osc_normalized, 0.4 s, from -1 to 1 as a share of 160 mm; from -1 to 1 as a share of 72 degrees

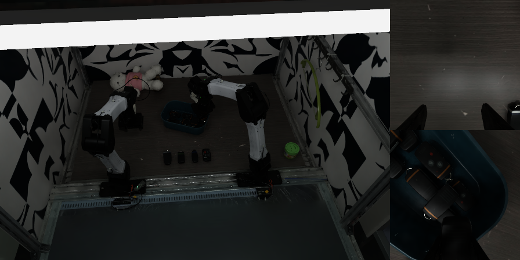R 334 -75 95, 23 6 -97, 41 -91 4, 31. L 255 258 108, 19 0 -98, 0 -100 0, 65. Camera -668 36 1138, 65 -5 -75, -8 -100 0

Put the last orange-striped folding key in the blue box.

[0.179, 0.404, -0.271, 0.030, -0.029, -0.138, 1.00, 0.000, 0.000, 0.000, 0.000, 0.000, 0.000, -0.40]
